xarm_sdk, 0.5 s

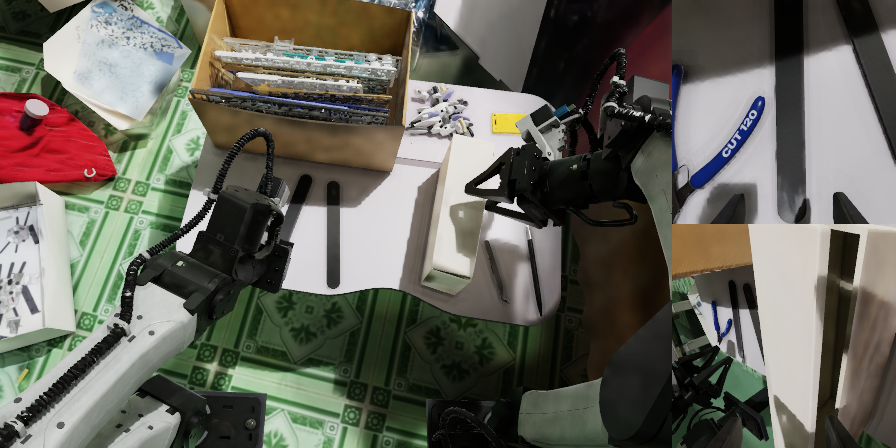R 300 -177 139, 12 68 -72, -18 -70 -69, 46. L 245 120 50, 44 -15 -89, -31 -95 1, 49. Camera 56 -2 729, 32 3 -95, 3 -100 -2
right.set_servo_cartesian([300.3, -177.2, 139.3, -136.2, 2.3, -12.3])
right.set_gripper_position(419)
left.set_servo_cartesian([244.8, 120.4, 50.2, 179.5, -27.4, -17.5])
left.set_gripper_position(440)

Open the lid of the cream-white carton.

right.set_servo_cartesian([307.8, -133.0, 169.2, -151.1, 1.8, -14.1])
right.set_gripper_position(413)
left.set_servo_cartesian([248.7, 118.5, 46.4, 179.7, -29.1, -16.3])
left.set_gripper_position(442)
